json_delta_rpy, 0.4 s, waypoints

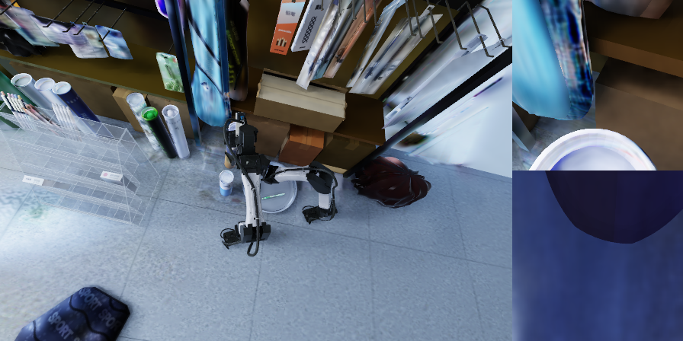R 404 185 226, 87 50 -3, 50 -87 1, 92. L 397 177 398, 89 -8 -44, -9 -100 0, 92. Camera -112 366 1193, 35 -24 -91, -29 -95 14

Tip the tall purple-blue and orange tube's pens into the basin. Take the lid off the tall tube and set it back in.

{"right": {"position": {"x": 0.4, "y": -0.5, "z": -0.9}, "rotation": {"roll": -0.3, "pitch": 0.1, "yaw": 0.0}, "grip": 0.56}, "left": {"position": {"x": 0.1, "y": 0.4, "z": 0.9}, "rotation": {"roll": 0.2, "pitch": 0.0, "yaw": -0.1}, "grip": 0.66}}
